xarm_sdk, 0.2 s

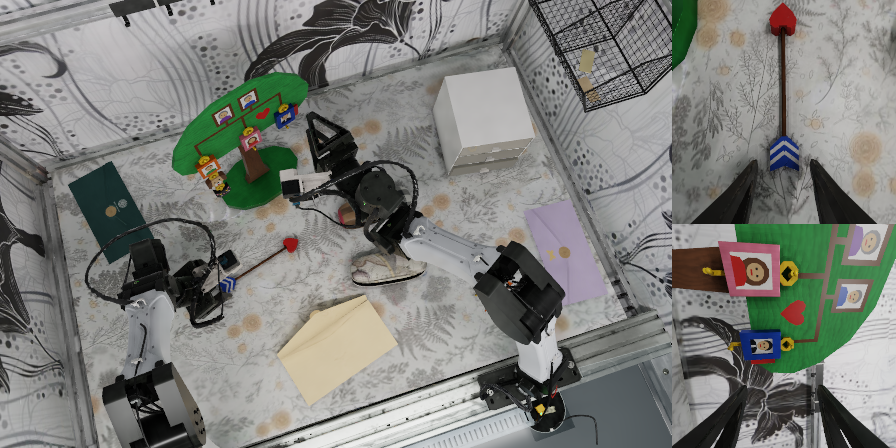R 538 -25 265, 95 30 13, -12 -4 99, 72. L 369 244 29, 11 -47 -87, -97 -25 2, 52. Camera 116 69 1112, 27 -9 -96, -31 -95 0
right.set_servo_cartesian([537.9, -24.9, 265.0, 82.7, -0.3, 107.5])
right.set_gripper_position(662)
left.set_servo_cartesian([368.5, 244.4, 28.5, 179.0, -29.1, -75.0])
left.set_gripper_position(483)

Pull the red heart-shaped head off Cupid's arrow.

right.set_servo_cartesian([538.1, -24.8, 265.4, 82.6, -0.4, 107.5])
right.set_gripper_position(664)
left.set_servo_cartesian([368.0, 235.6, 19.7, 178.6, -30.0, -74.9])
left.set_gripper_position(486)
